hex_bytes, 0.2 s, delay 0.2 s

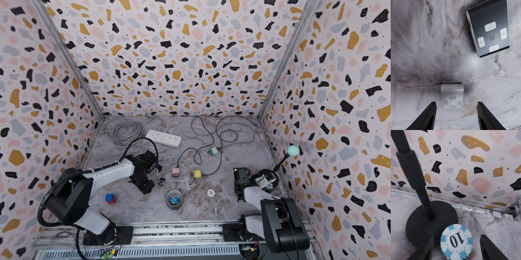R 386 812 337, 90 34 27, 29 -1 -96, 60. L -236 855 333, -1 100 -2, 75 -1 -66, 53. Camera 887, 2 76 65, 100 -3 0

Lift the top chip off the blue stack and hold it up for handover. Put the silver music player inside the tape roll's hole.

8008008008008008005EF7FC7FE82A800800800755
